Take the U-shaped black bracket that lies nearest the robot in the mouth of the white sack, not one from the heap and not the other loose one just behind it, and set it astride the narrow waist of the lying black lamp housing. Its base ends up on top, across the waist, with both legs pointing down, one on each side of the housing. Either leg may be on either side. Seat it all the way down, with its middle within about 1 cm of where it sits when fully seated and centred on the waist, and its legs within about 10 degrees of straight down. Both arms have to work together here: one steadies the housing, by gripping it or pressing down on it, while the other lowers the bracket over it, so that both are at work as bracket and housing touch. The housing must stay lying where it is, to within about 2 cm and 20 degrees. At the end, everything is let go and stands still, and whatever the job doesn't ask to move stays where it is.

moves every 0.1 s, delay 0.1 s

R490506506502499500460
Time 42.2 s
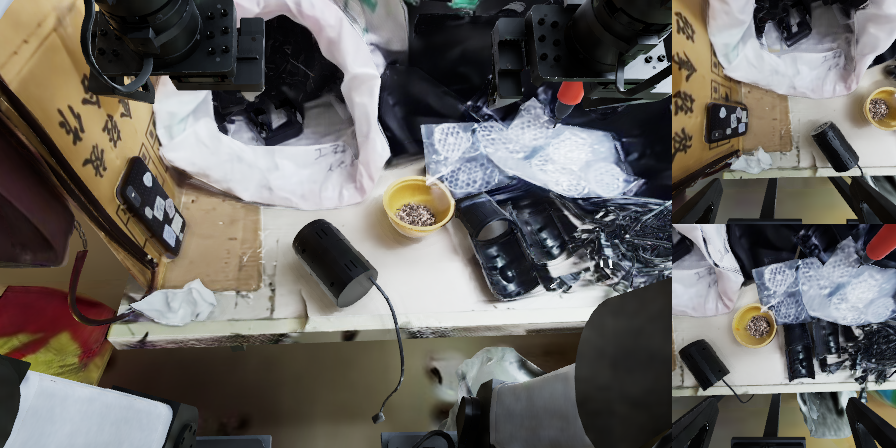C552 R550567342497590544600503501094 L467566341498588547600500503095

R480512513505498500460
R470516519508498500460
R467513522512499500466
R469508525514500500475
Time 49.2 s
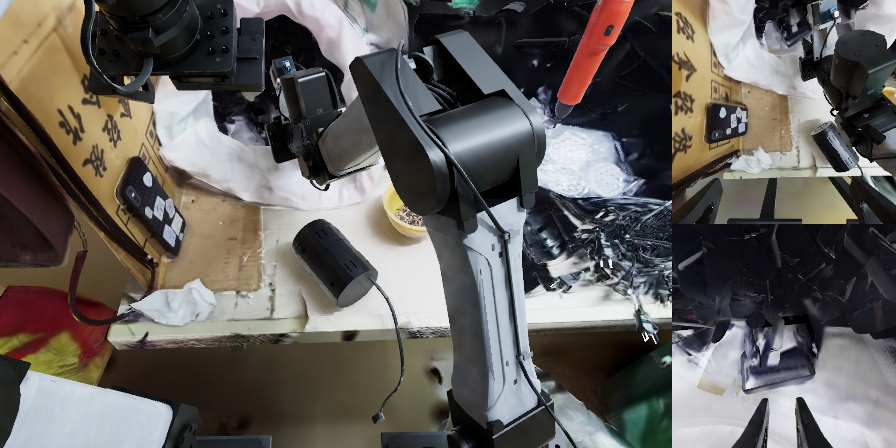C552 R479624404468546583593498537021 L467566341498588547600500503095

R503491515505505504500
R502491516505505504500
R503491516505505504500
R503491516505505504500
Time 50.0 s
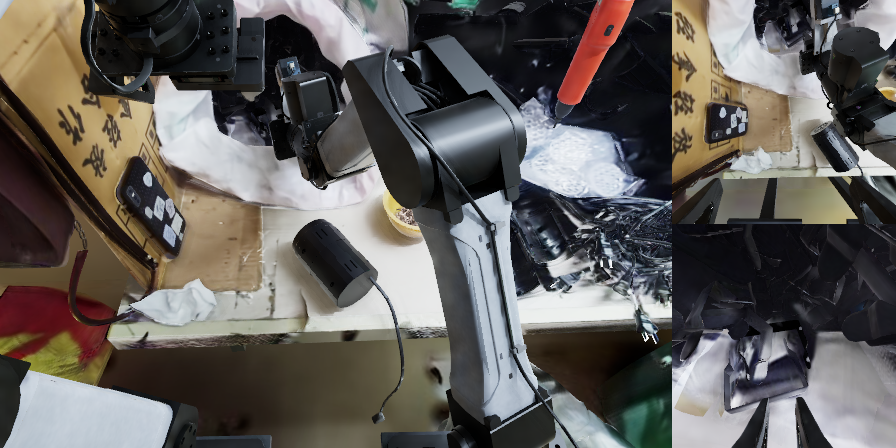C552 R480625408470544585594499533021 L467566341498588547600500503095

R501488508503503503500
R501489507503502502500
R501491506503502502500
R501495503
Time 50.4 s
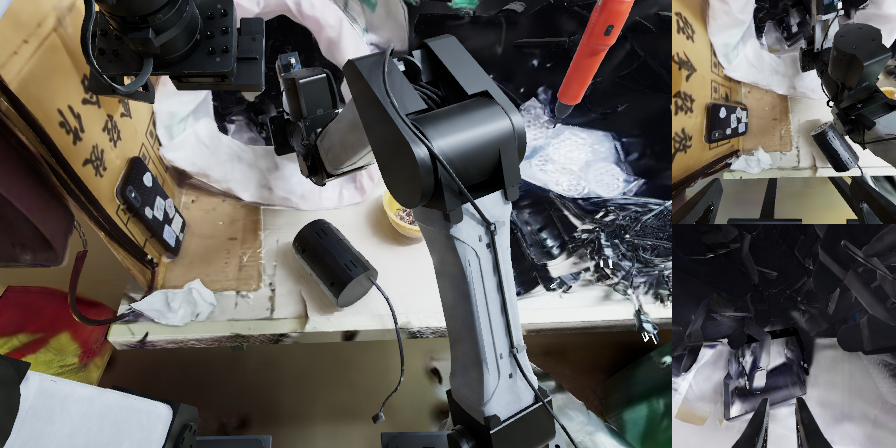C552 R480623409471541586595500532021 L467566341498588547600500503095

R501498502
hold
hold
hold
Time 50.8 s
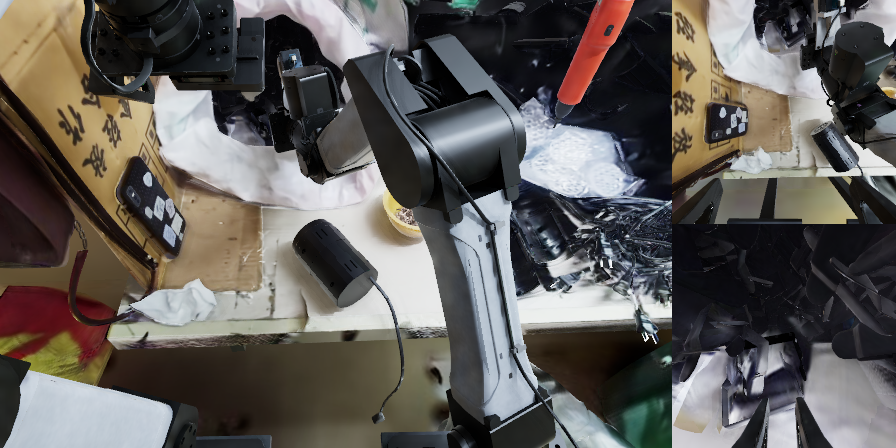C552 R480622410472540587595500531021 L467566341498588547600500503095

hold
R498502502499499499500
R497503504498499499500
R497505505497499498500
R497509504495499498500
R497513503494498497500
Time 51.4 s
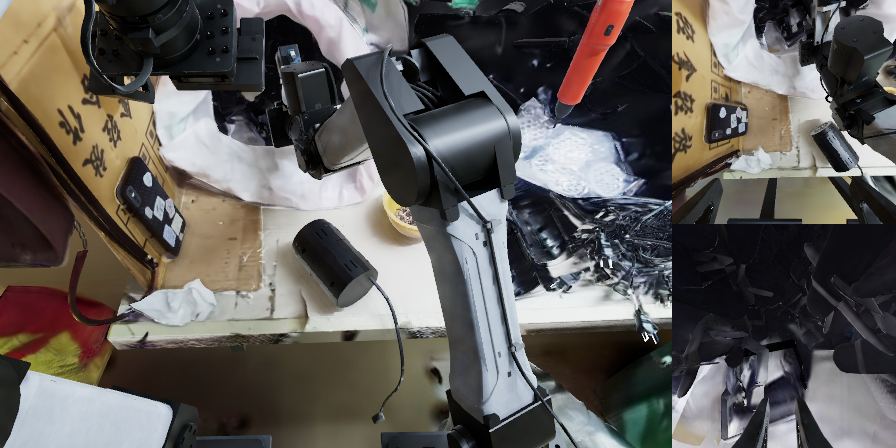C552 R479621412472539588595500531021 L467566341498588547600500503095

R497514503494498497500
R497513503494498497500
R497512503493498497500
R496511503493498497500
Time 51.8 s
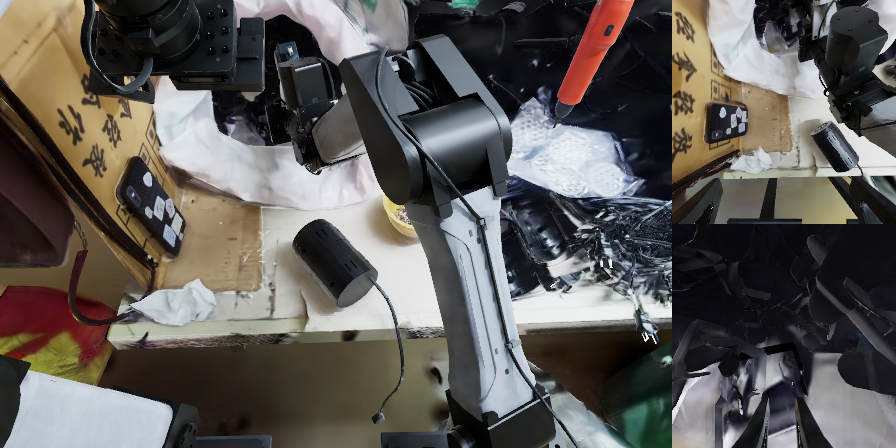C552 R479623415472542587595500530021 L467566341498588547600500503095

R496511503493497497500
R496512502493497497500
R497512502493497497500
R496512502493497497500
